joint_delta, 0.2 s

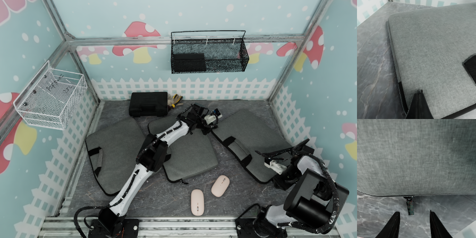R joints -37 82 44 -50 -1 -69, 177 -435 31, 3 -1 -100, 53 -85 2, 37. L joints -37 158 137 -18 32 22, 497 -173 43, 22 -82 -53, -96 -27 1, 0. Camera -124 36 886, 63 0 -78, 0 -100 0

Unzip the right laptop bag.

R504518485513508505499 L497522500486492497500
